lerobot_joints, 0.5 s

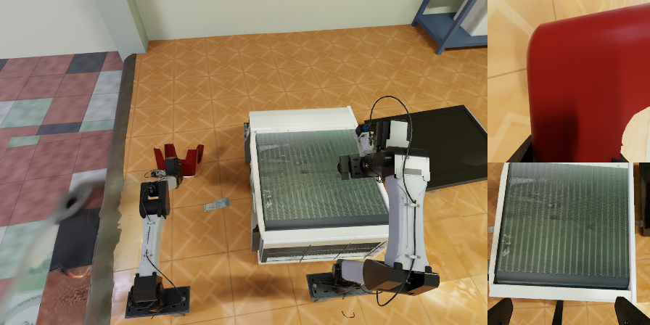R joints -12 76 99 -83 -7 -12, 274 -349 653, 51 1 -86, 2 -100 0, 92. L joints 0 176 123 7 -10 -85, 650 340 146, 70 18 -70, 72 -9 69, 54. Camera -130 10 1319, 56 -3 -83, -8 -100 -2
{"right_j1.pos": -12.2, "right_j2.pos": 75.7, "right_j3.pos": 99.0, "right_j4.pos": -83.3, "right_j5.pos": -6.6, "right_j6.pos": -11.5, "right_grip.pos": 100, "left_j1.pos": 0.1, "left_j2.pos": 175.5, "left_j3.pos": 123.3, "left_j4.pos": 7.4, "left_j5.pos": -10.1, "left_j6.pos": -84.7, "left_grip.pos": 59}

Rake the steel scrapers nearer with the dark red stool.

{"right_j1.pos": -12.2, "right_j2.pos": 75.7, "right_j3.pos": 99.0, "right_j4.pos": -83.3, "right_j5.pos": -6.6, "right_j6.pos": -11.5, "right_grip.pos": 100, "left_j1.pos": 0.2, "left_j2.pos": 188.5, "left_j3.pos": 139.9, "left_j4.pos": 7.0, "left_j5.pos": -11.5, "left_j6.pos": -86.3, "left_grip.pos": 16}
